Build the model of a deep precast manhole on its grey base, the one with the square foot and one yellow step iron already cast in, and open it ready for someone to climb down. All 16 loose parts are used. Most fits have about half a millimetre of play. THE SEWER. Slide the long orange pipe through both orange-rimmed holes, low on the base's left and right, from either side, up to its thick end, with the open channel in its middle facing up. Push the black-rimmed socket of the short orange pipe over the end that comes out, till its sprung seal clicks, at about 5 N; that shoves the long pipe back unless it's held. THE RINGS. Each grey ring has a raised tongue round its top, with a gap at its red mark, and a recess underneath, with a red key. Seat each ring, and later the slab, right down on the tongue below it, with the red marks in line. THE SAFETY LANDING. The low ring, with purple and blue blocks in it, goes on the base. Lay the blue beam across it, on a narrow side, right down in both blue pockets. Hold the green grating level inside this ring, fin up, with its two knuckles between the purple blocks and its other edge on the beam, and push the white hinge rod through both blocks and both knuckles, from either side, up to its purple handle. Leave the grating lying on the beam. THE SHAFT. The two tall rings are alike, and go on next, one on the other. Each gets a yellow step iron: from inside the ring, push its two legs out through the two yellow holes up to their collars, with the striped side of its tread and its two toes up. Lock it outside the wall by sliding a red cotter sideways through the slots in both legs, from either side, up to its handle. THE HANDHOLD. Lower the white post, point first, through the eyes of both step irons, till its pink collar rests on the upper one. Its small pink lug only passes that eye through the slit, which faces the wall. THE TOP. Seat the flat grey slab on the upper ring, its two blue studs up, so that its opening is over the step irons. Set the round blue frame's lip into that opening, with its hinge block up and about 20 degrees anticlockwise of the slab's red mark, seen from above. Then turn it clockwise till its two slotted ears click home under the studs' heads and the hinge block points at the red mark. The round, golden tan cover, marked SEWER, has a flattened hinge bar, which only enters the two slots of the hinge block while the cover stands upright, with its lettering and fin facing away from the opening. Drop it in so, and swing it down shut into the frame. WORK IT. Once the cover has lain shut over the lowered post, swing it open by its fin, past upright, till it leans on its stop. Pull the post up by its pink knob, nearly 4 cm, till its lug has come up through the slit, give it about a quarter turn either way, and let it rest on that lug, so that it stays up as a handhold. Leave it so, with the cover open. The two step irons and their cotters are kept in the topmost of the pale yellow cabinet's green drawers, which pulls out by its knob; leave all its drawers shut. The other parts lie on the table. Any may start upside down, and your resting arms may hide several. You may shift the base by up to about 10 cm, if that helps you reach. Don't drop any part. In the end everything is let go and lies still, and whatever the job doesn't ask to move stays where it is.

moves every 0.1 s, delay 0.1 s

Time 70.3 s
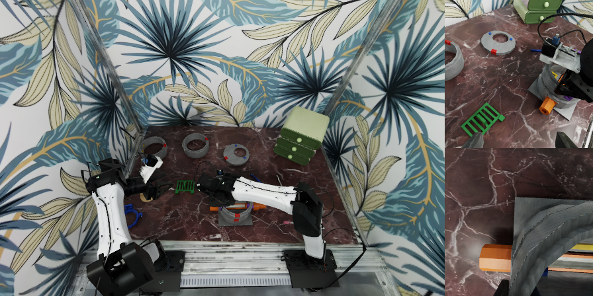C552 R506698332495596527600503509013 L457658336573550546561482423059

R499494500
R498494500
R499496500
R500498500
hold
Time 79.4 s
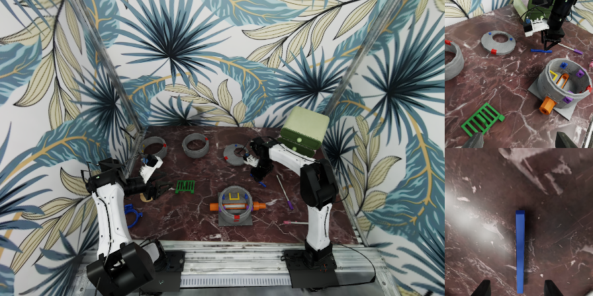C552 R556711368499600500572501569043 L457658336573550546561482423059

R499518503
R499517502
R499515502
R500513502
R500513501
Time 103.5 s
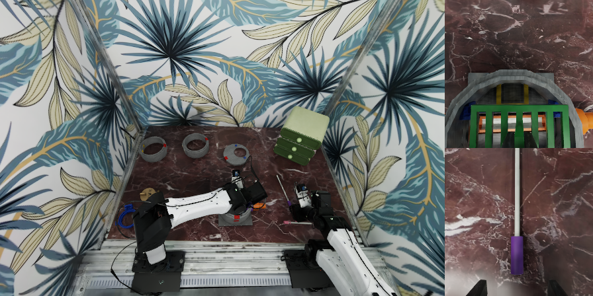C552 R593708330488583555598501521049 L525691334505586551600492503007

hold
hold
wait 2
L499503500
L498505500
L498506500
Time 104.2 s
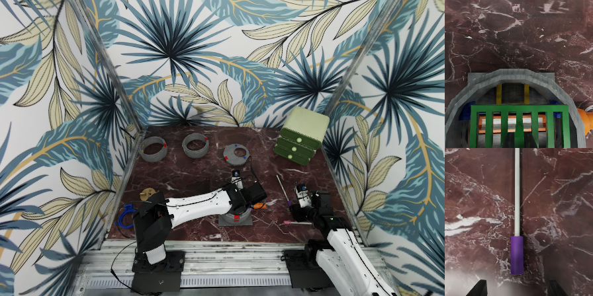C552 R593708330488583555598501521049 L524692334505586551600492503007

L499506500
L499503501
L498501501
L496500501
L495499501
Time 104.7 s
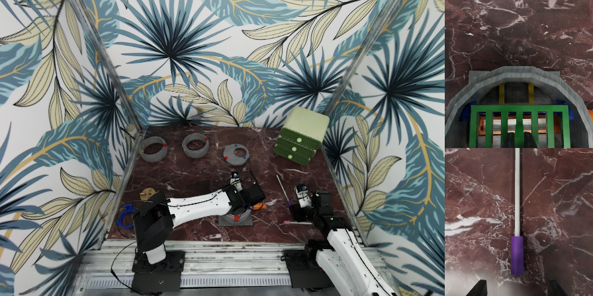C552 R593708330488583555598501521049 L523694333505586551600493504007

L497497500
L497495500
L497494500
L497494499
L498496499500500501494
L499497498500501503494
L499498498499501504494
L500499498500501505494
L501500499500501507494
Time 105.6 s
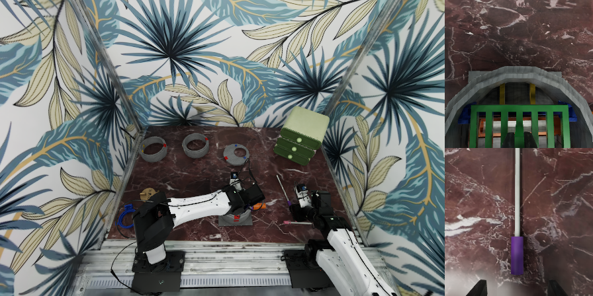C552 R593708330488583555598501521049 L523695334505586551600492504007

L501503499500500508494
L501505500500500507494
L502506500501500505494
L502504500501500503494
L503503500502500503494
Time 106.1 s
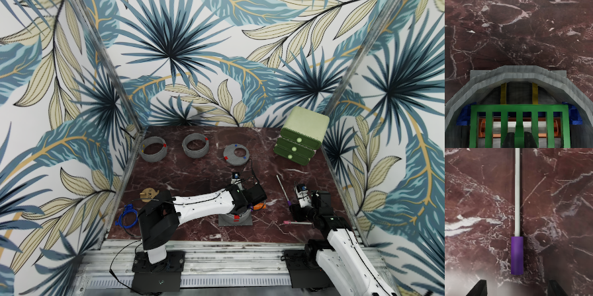C552 R593708330488583555598501521049 L523697334501587549600497504007

L503502500502500503494
L503501500502500503494
L503501500
L503500500
L503500500
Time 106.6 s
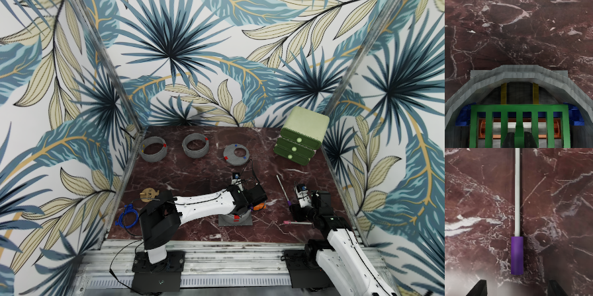C552 R593708330488583555598501521049 L523697334499587550600498504007

L502500500
hold
hold
hold
R499504503
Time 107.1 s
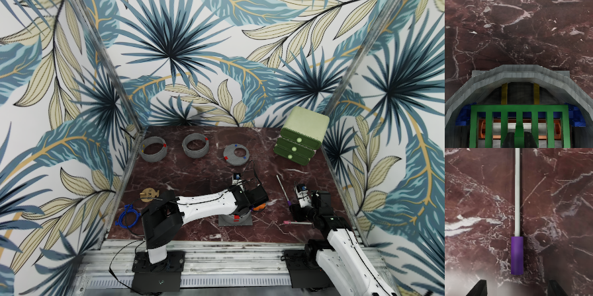C552 R593708330488583555598501521049 L523697334497586550600500504007

R498509506
R497514508
R497517509499500500500
R497520508
R498519507
R499517506
